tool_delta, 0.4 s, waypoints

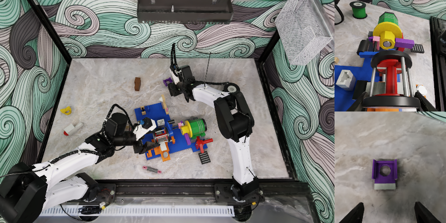R 48 843 614, -31 72 62, 89 -1 46, 68. L -44 757 288, 86 47 20, 29 -13 -95, 64. Camera 890, 1 88 48, 100 -1 0

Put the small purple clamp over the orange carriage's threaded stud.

R511490501501503500499 L500500500500500500459
